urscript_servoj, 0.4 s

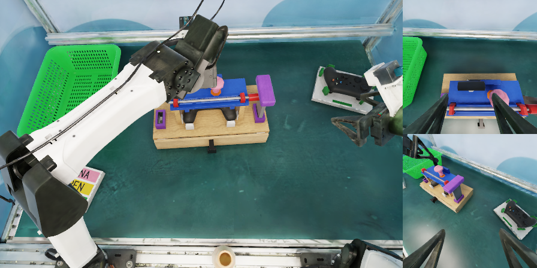R joints -20 67 61 -47 -44 -43, 306 -292 241, 64 51 -58, 62 -79 0, 91. L joints -39 110 105 -50 -29 -33, 428 63 233, 70 6 -71, 7 -100 -2, 73. Camera 2 6 708, 47 5 -88, 2 -100 -5
servoj([-0.3527, 1.1765, 1.0640, -0.8239, -0.7725, -0.7538]) # right
rq_move(0) # right
servoj([-0.6878, 1.9133, 1.8386, -0.8772, -0.5109, -0.5734]) # left
rq_move(50) # left

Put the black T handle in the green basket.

servoj([-0.6676, 1.9362, 1.7964, -0.7993, -0.4994, -0.5639]) # left
rq_move(51) # left
